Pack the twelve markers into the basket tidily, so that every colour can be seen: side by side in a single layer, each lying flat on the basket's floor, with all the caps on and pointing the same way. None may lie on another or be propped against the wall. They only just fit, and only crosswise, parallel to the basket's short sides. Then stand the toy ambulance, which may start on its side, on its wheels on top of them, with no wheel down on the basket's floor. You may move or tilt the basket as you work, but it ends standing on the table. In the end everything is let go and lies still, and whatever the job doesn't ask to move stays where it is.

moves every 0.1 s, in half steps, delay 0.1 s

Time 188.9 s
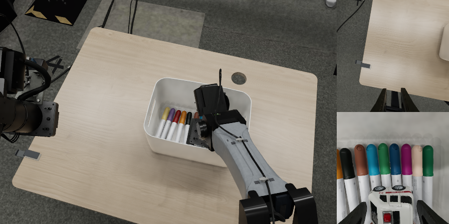C563 R530690329507595530597500476071 L436645321502593538600501492022

R494366524513500503500
R497350513511500503500
R498340507509500502500
R493334498513486501500
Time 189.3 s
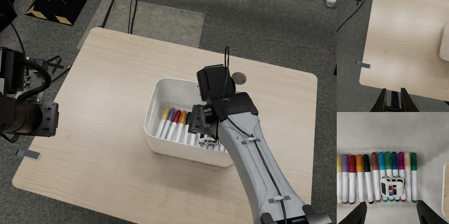C563 R530668329507595532597501476071 L436645321502593538600501492022

R488334493517472502500
R482356476518456500500
R475374467518446500500
R472436453510442498500
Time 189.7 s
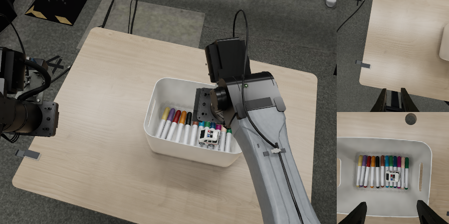C563 R529643325502591541599502490071 L436645321502593538600501492022

R469488448505442495500
R470520456499452496500
R474528469495464497500
R481528490493476498500
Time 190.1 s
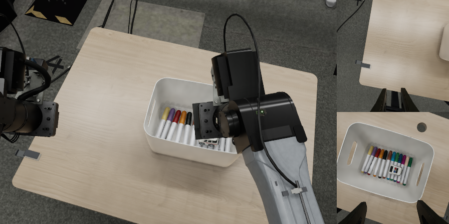C563 R526641317495590544599500512071 L436645321502593538600501492022

R484530500492484500500
R486522503494490500500
R488518503494492501500
R491516504494492501500
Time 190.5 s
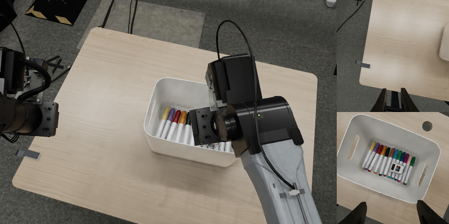C563 R525642317494590542599500516071 L436645321502593538600501492022

R491516504494494501500
R491516504494494501500
R493516504494494501500
R493516504494494501500
R493516504494494501500
R493516504494494501500
R493516504494494501500
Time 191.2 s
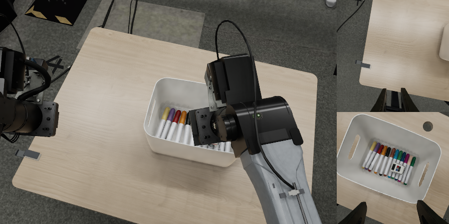C563 R525642317493590542599500517071 L436645321502593538600501492022

R493516504494496501500
R495516505
R497514505
R499510504
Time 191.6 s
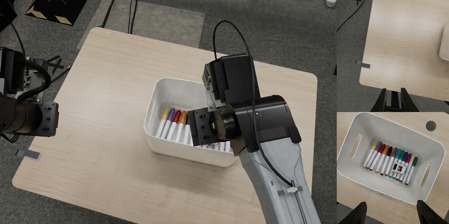C563 R524643317492591541598501518071 L436645321502593538600501492022

R501508504
R501508504
R501508504
R501508504
R501508504
R500506502
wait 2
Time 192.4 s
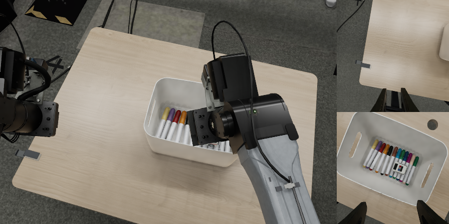C563 R524644317492591540598501518071 L436645321502593538600501492022

hold
hold
hold
hold
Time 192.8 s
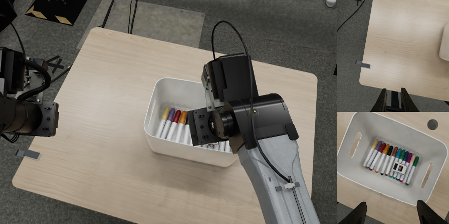C563 R524644317492591540598501518071 L436645321502593538600501492022

hold
hold
hold
hold
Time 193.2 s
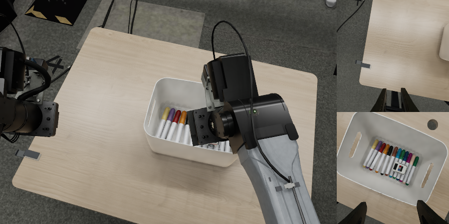C563 R524644317492591540598501518071 L436645321502593538600501492022

hold
hold
hold
hold
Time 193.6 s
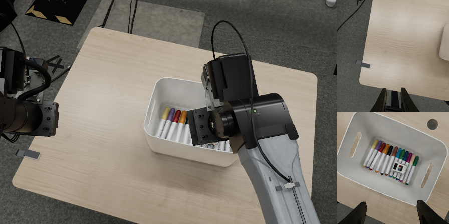C563 R524644317492591540598501518071 L436645321502593538600501492022

done
